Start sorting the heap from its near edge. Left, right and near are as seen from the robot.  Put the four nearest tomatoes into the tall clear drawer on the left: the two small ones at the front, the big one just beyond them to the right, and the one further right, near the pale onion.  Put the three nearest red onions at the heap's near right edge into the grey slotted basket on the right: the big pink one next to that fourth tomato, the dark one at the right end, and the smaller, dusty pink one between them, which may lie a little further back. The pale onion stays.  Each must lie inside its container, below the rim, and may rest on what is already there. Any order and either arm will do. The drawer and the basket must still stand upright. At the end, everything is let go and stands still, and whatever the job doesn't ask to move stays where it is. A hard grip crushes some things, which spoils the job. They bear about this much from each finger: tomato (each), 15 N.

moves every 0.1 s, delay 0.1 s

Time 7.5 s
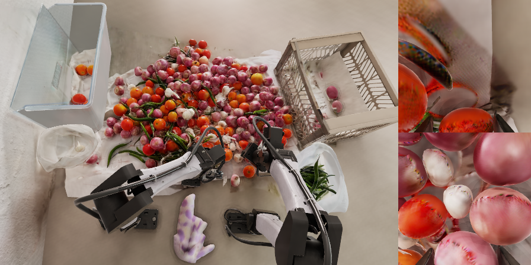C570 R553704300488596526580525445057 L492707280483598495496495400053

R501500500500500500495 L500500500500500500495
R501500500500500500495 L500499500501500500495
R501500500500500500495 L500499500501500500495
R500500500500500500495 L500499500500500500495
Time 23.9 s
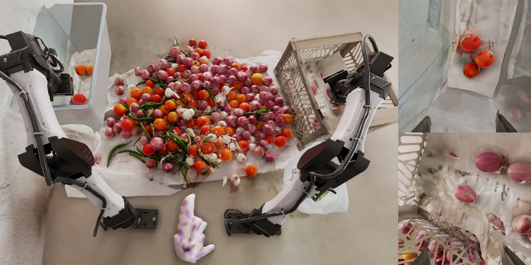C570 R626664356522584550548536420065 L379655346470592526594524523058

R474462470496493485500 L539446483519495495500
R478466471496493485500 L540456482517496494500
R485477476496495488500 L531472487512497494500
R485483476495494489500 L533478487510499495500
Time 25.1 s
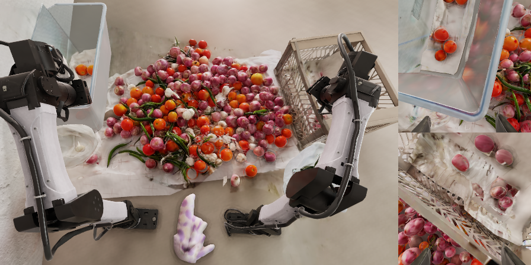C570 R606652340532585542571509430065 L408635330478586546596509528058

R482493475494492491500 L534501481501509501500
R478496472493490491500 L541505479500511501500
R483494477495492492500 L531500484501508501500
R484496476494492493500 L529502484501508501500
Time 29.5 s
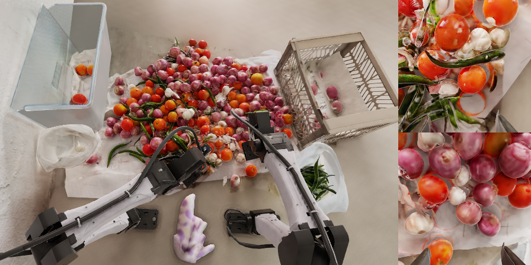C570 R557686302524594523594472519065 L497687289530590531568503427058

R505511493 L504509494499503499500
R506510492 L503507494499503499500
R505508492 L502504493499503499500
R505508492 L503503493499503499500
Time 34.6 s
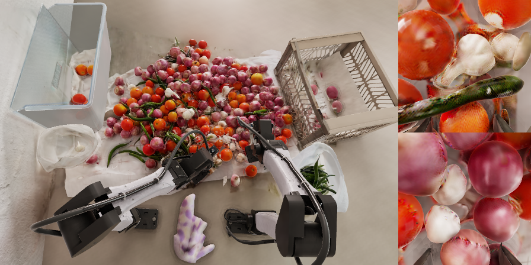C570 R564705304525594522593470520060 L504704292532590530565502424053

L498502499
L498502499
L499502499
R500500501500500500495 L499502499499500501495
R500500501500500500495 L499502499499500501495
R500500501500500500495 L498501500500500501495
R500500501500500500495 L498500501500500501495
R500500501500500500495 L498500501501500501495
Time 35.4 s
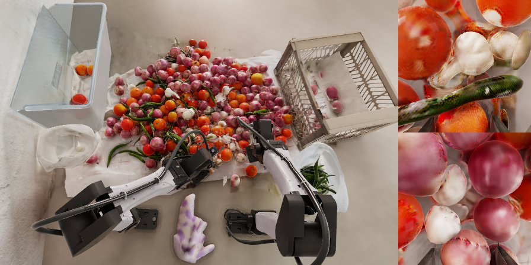C570 R564705304525594522593471520053 L504705292532590529564501423047

R500500501500500500495 L499499501501500501495
R500499501500500500495 L501498502501500500495
R500499501500500500495 L502497502
R500499501500500500495 L502497502
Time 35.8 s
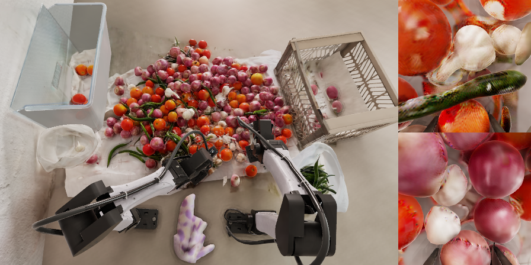C570 R564706304525594521593471520046 L503706291531591528564501423041

R500499501500500500495 L502497502
R500499501500500500495 L502497502
R500499501500500500495 L502497502
R500499501500500500495 L502497502
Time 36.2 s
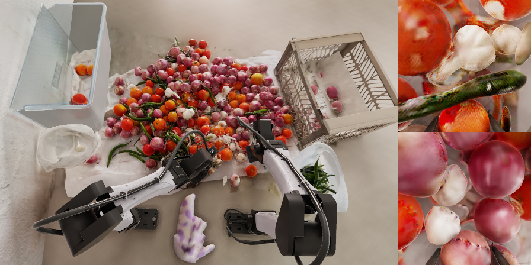C570 R564706304525594521593471520043 L503706291531591528564501423040

R500499501501500500508 L502497502
L502497502
L502497502
L502497502
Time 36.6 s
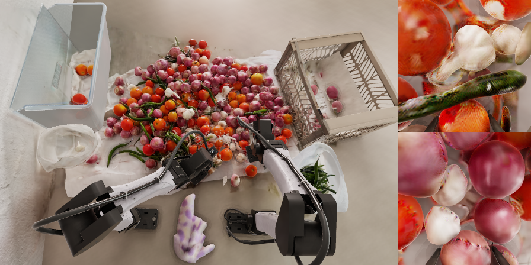C570 R564706304525594521593471520044 L503706291531591528564501423040

L502497502
L502497502
L502497502
L502497502
L502497502
L502497502
L502497502
L502497502
L502497502
L502498502
L501498501
hold
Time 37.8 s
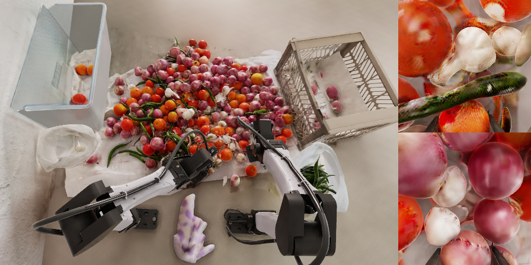C570 R565705304525594522593470520044 L504706292531591528564502423040

hold
R500497499 L499497499
R500495499 L498495498
R499493498 L496493496
R499493498 L495491495
R499493497 L495491494
R499493498 L495494494
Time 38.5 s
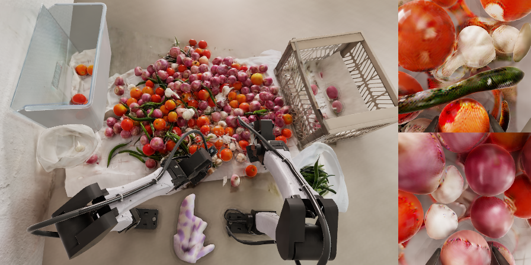C570 R565704304525594523593470520044 L503704291531591529564502423040

R498492500 L495495494
R498490501 L494495493
R498488502 L493495493
R498487503 L494494493
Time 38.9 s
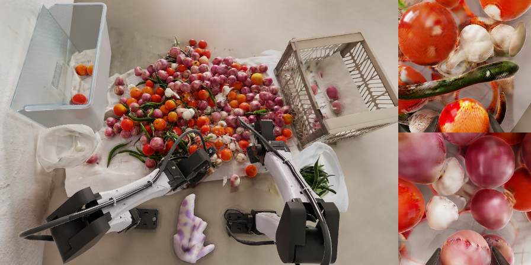C570 R565702303525594522593470520044 L501701290531590529564502424040

R498488503 L494494493
R498488502 L494494493
R498488501 L494494493
R497488502 L494494493
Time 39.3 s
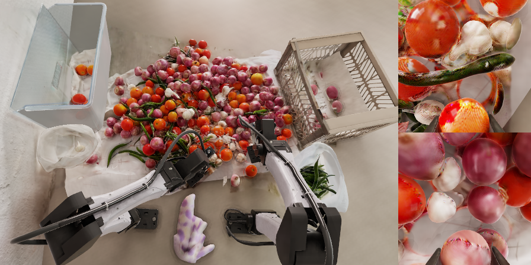C570 R565700302525594522593470520044 L500699289531590529564502424040

R497488503 L494494493
R498489502 L495495494
R498489502 L496494495
R498488502 L497494495
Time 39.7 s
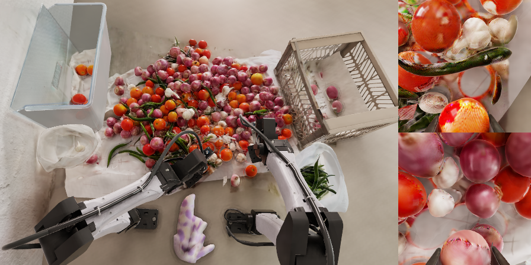C570 R565697302525594522593470520044 L498697288531591529564502424040

R498488503 L499491496
R498488503 L500489498
R498488503 L501487499
R498487502 L501487498
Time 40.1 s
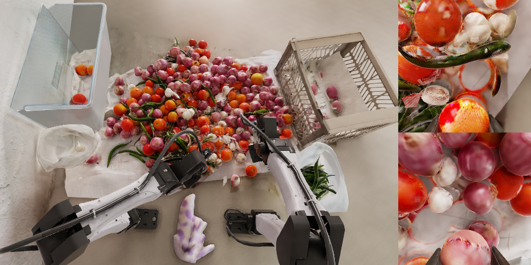C570 R565695302525594522593470520044 L497695287530591528564502424040

R498487502 L501488498
R498487502 L501488498
R498488502 L500488498
R498489503 L500489498
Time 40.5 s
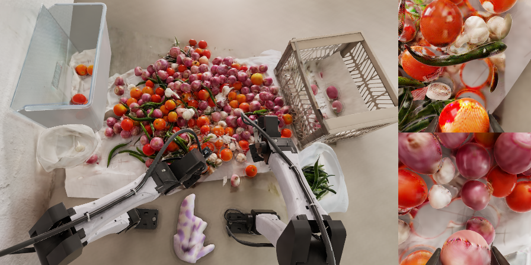C570 R565692302525594522593470520044 L497692287530591528564502424040

R498491503 L501491499
R498493502 L502494499
R498495502 L502496498
R498495502 L501497498
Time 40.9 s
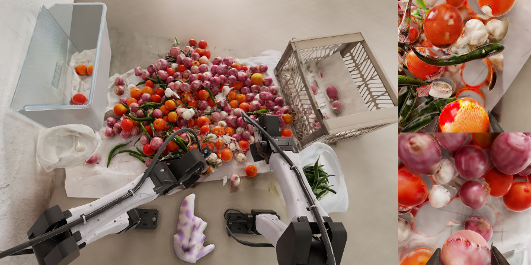C570 R565691302525594522593470520044 L497690287531591529564502424040

R498495502 L501497499
R498495502 L501497499
R498497502 L501497499
L501498499
hold
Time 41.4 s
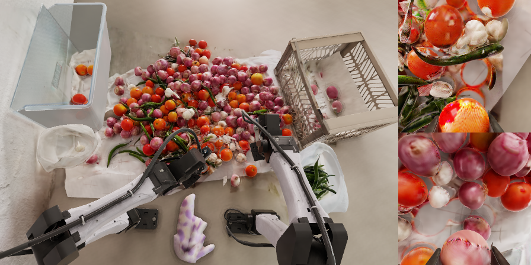C570 R564690302525594522593470520044 L497690287531591529565502424040

hold
hold
hold
hold
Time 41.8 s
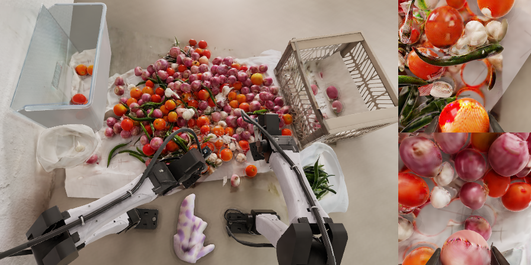C570 R564690303525594522594470519044 L497690287531590529565502424040

R503497502 L495496503499496500500
R505494504501502500500 L490491508499493500500
R508490508502504501500 L483483516500487499500
R510489509502505501500 L476477523501482499500
R510492507502505501500 L480482519501484499500
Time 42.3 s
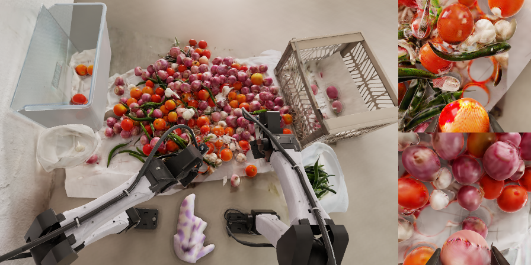C570 R564687304525594524594470518044 L493686289528591529570502428040

R511491508502506502500 L479482520501483499500
R513489509503508502500 L474481521501481500500
R513488510503507502500 L475482521502482500500
R515485512505508503500 L473477524503480499500
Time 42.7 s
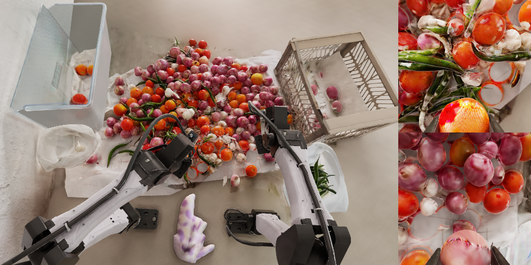C570 R568682308526593527595470511044 L486680295524591533581501441040

R517481515505509504500 L467475526502477500500
R520477518507511504500 L462472529503473499500
R520476520507511505500 L462470530504473499500
R520477519507510505500 L460472528504473499500
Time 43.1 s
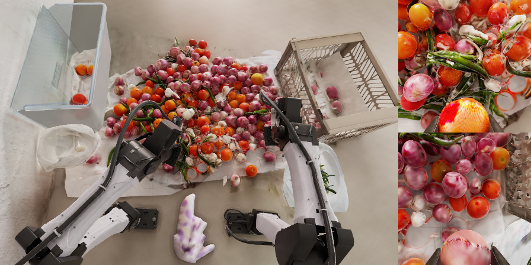C570 R573673313528591531596471500044 L476671303517590539592500461040

R520478519507510505500 L460472528504473499500
R521478519508509505500 L459474527504473499500
R521478519508509505500 L459475528504473499500
R520480517507508504500 L460478526503474499500
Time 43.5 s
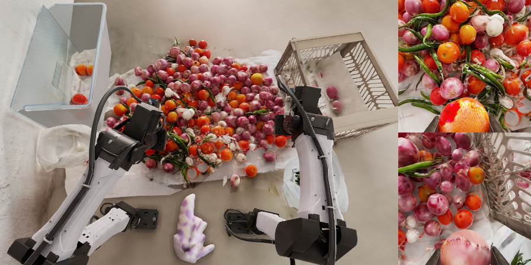C570 R580664320529588537596474487044 L464659312508587548599497487040

R519482517507507504500 L462480524503475499500
R516488513505506504500 L470487519502480500500
R517489513505506504500 L470487518502481500500
R518488514505506504500 L467486519502480499500
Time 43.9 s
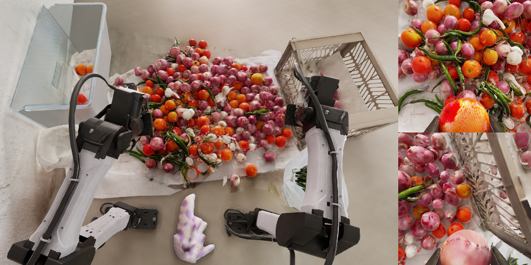C570 R586656325530585542595477478044 L453650319500585553599494510040

R517489513505506504500 L469487518503481499500
R518490514505506504500 L468487519503481499500
R520491515505506505500 L466487519503481499500
R520493513504505504500 L468489518502482499500
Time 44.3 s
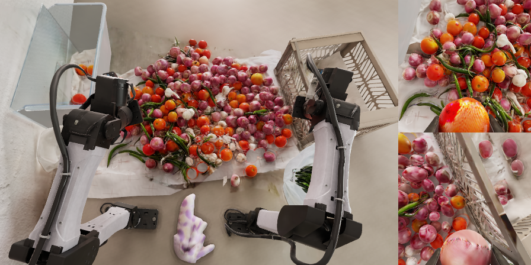C570 R591651330531583546594481471044 L444643324493582557596490527040

R521494514504506505500 L467489517503481499500
R522495515504506505500 L465488519503480498500
R520496514504505504500 L467490518503482499500
R522500514504505505500 L465491518503481498500
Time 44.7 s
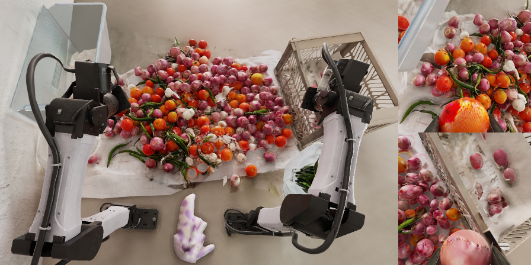C570 R598647334532581549592485464044 L435636330485579559589485543040

R525500516504505505500 L463492518504481497500
R524502515504505505500 L466494517503482498500
R525505516503505505500 L465496518503481497500
R527506518504505506500 L463497520503480495500
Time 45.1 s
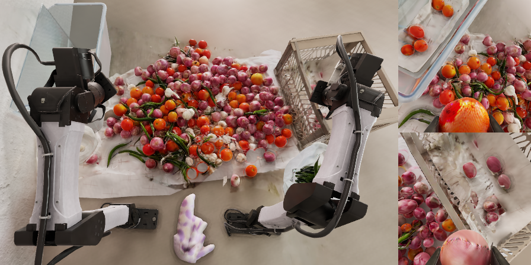C570 R605646339533580550590489459044 L425631335478576561580478556040

R523506515503505505500 L466501516502483496500
R524511515502505505500 L465504516502482495500
R525512517503505505500 L462505518503481493500
R522512514502504505500 L467506516502483494500
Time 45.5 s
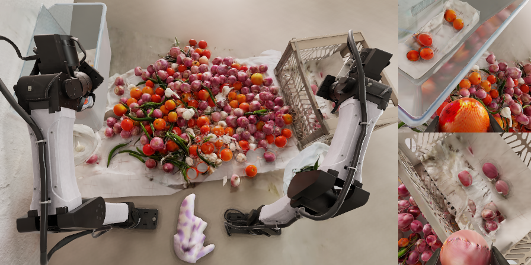C570 R612646344533580551589493454044 L415628340471574561568471567040

R524517514502504506500 L467513517501483492500
R525518517502504506500 L466516519501482491500
R522516514502503505500 L470517517501484492500
R522520513501503505500 L471525517499484490500
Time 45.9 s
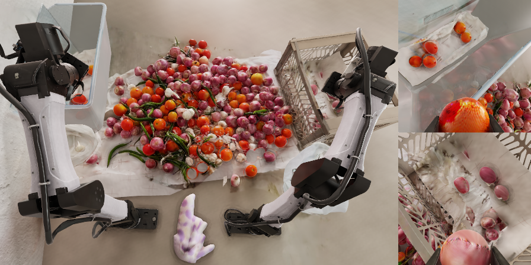C570 R618650349532580551587498450044 L404628345466574558553464577040

R522521514501503505500 L471529519499484488500
R521518513502503505500 L472528517499485489500
R521522511501502505500 L475536516498486488500
R521522512501502505500 L477540516497486487500
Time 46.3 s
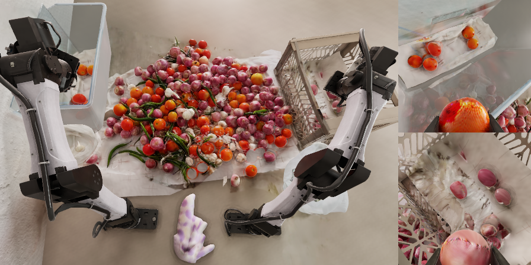C570 R623655353530581550585501447044 L396634350465577553538460583040

R521522512501502504500 L477541516497486487500
R520525512501502504500 L478548514495487487500
R520528511500502504500 L481551511494488487500
R520526511500502503500 L483549509493489487500
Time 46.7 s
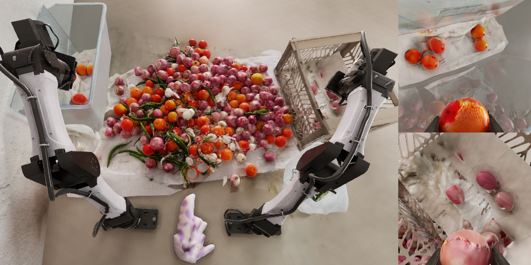C570 R628661356529582550584503446044 L390645354469583547522458588040

R520528510500502503500 L485550505492490487500
R519529509500501503500 L486552503492491488500
R517526508 L489548501492492489500
R517528507499501502500 L491551497491494490500
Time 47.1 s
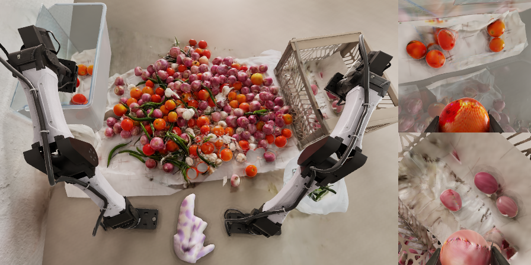C570 R632669359528583548583504445044 L386657355475589539510463592040

R516530507498501502500 L492556495489495489500
R516529506 L493555493489496490500
R516534504497500501500 L494562491486497490500
R516536503496500501500 L496565488485498490500
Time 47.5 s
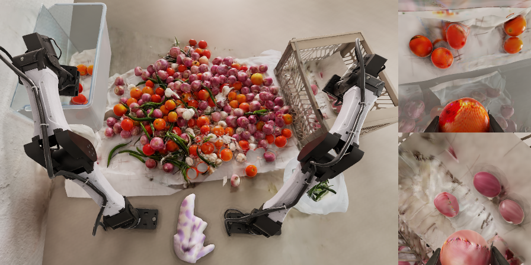C570 R635676362527585546583505444044 L384667355480593532504468595040

R516531503497500500500 L497559488486499491500
R516535502496500499500 L498561485486499491500
R516536501495499499500 L498560484486500491500
R515530500496499498500 L498553485487500492500
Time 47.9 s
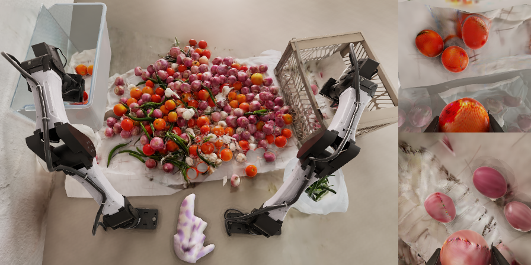C570 R637685364525586544583504444044 L384679353487596523501477597040

R514530499495499498500 L498551486488501493500
R513527498496499498500 L500548486489502494500
R513527499496499498500 L500546485489502494500
R512524497496499498500 L499541487491502494500
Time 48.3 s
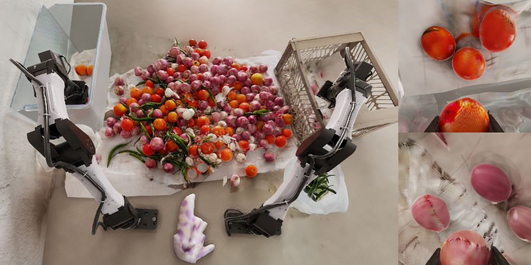C570 R638691365526587541583502444044 L383688351491598516500484599040

R511522498497499498500 L499539488491501495500
R510518498497499498500 L499536488492501495500
R510517498498499499500 L500536488492501496500
R509518497497499499500 L500535488492501496500
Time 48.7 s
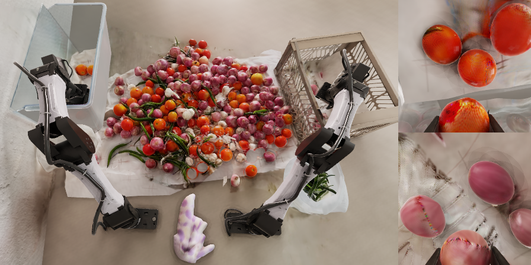C570 R639694365526588540583500444044 L383692350494599513501487599040

R509519497497499499500 L500535488492501496500
R509518497497499499500 L500535488492501495500
R509517497497499499500 L500534487492501495500
R508515496 L500531488493501496500
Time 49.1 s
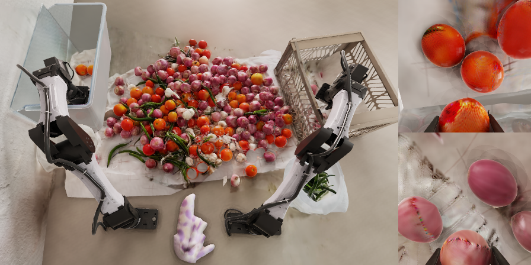C570 R640696365527588539583499444044 L383696349496599511501489599040

R507514495 L500528489494501497500
R506513495 L500526490494501497500
R506513495 L500524489494500497500
R506513495 L500523490494500497500
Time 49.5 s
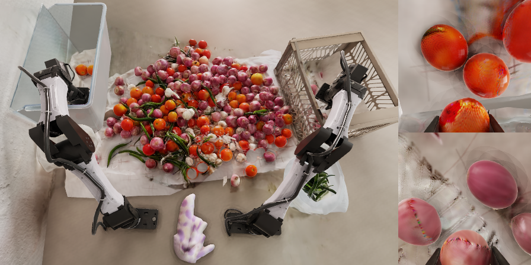C570 R640697366527588539583499445044 L383697349496599511501489599040

R506513495 L500523490494500497500
R506512495 L500521491495500497500
R505510496 L501514494496501498500
R504506497 L500505498
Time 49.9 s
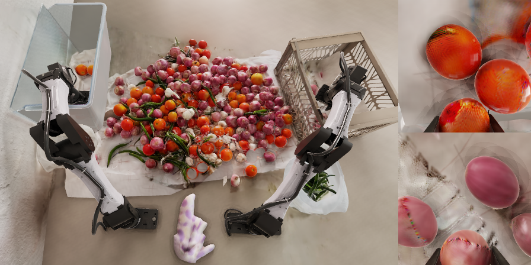C570 R641699365527589538584498445044 L383702346499600506501494600040

R502502499
hold
hold
hold
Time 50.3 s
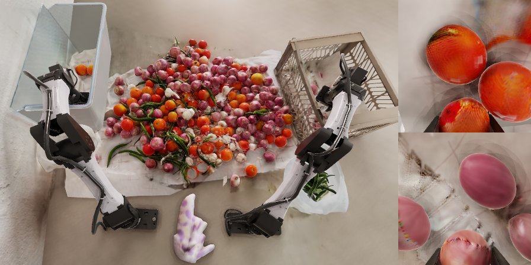C570 R642700364527589537584498445044 L383703346499600505502495600040

hold
L500498501
L499498501
L500498501
L500498502
L500498501
L499498502
L499498501
L499499501
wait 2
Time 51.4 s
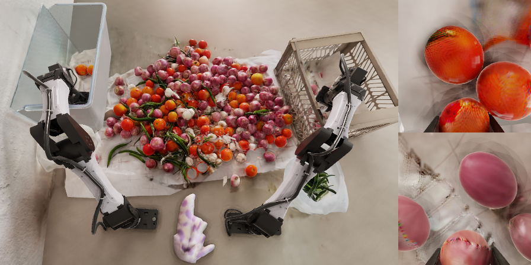C570 R642700364527589537584498445044 L383703346499600506502494600040

R499499500501500500514 L500500500500499500516
R499498500501500500510 L500499500500499500516
R499496499 L500499500500499500509
R500488502
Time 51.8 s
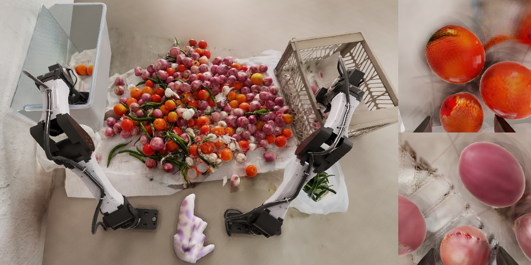C570 R642703364526589536584498445055 L383703346499600505502495600055

R500488502
R501488502
R501488502
R501488502
R501488502
R501489502
R501489502
R501489501
R501490501
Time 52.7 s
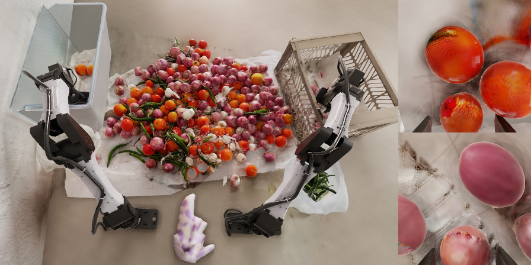C570 R642703364526589536584498445054 L383703346499600506501495600056

R501492501
R501497501
R500502500
R500503500
